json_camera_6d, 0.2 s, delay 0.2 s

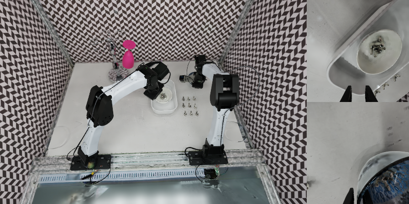R 280 -113 1064, 4 28 96, 18 -95 27, 14. L 14 -38 911, 16 33 93, 60 -78 17, 19. Camera 891, 1 -53 -85
{"right": {"position": [0.280, -0.113, 1.064], "rotation": [-0.983, -0.162, 0.091, 0.180, -0.946, 0.271], "gripper": 0.014}, "left": {"position": [0.014, -0.038, 0.911], "rotation": [-0.781, -0.532, 0.328, 0.603, -0.779, 0.174], "gripper": 0.019}}

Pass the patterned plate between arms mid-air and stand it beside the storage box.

{"right": {"position": [0.281, -0.115, 1.065], "rotation": [-0.982, -0.163, 0.091, 0.182, -0.948, 0.262], "gripper": 0.000}, "left": {"position": [0.014, -0.038, 0.911], "rotation": [-0.781, -0.532, 0.328, 0.603, -0.779, 0.173], "gripper": 0.019}}
